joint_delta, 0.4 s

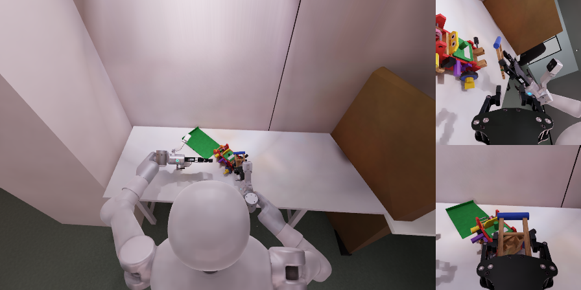R joints 19 34 -46 -110 43 11 -41, 548 -118 133, 98 14 -12, 14 -99 -3, 56. L joints -65 36 72 -57 -93 46 -55, 532 51 169, 7 -99 -14, -52 -16 84, 32. Camera -122 -31 1109, 63 4 -78, 4 -100 -1

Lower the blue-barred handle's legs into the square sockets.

R479468461485426476493488 L500500500500500500500501
